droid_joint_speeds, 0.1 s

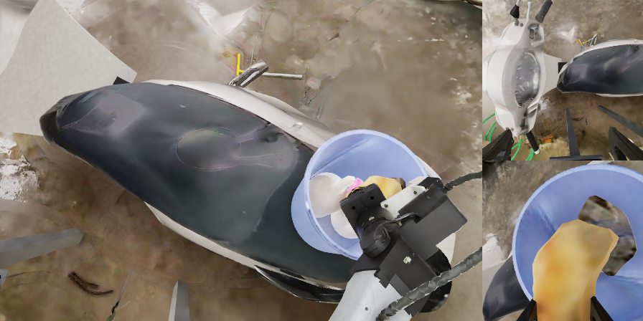R joints -21 108 91 -50 -7 12, 427 -371 1142, 41 -2 -91, -47 -86 -19, 48. L joints 12 77 99 -84 6 12, 275 271 1321, 48 -1 -87, -3 -100 -1, 93. Camera 280 -104 1853, 16 -6 -99, 44 -89 13

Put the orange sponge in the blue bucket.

[-0.04, 0.15, 0.14, -0.08, 0.00, -0.08, 0.52, 0.00, 0.00, 0.00, 0.00, 0.00, 0.00, 0.00]
